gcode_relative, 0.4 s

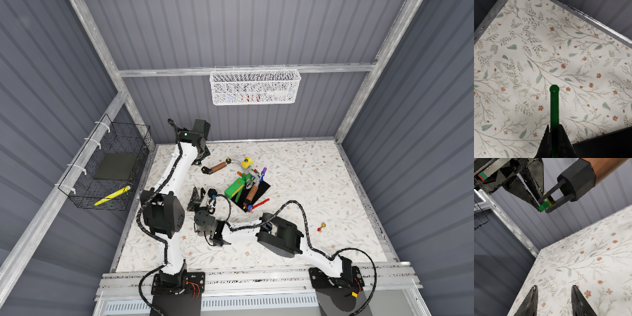R 329 237 146, 98 21 4, 20 -79 -57, 33. L 455 251 218, 45 24 -86, 51 -86 3, 7. Camera -118 74 898, 64 -1 -77, -3 -100 -1

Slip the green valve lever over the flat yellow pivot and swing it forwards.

T1 G91 G1 X-0.4 Y0.5 Z-1.2 A0.0 B0.1 C-0.3 S33.6
T2 G91 G1 X0.0 Y-0.3 Z0.3 A0.0 B0.0 C0.0 S0.0
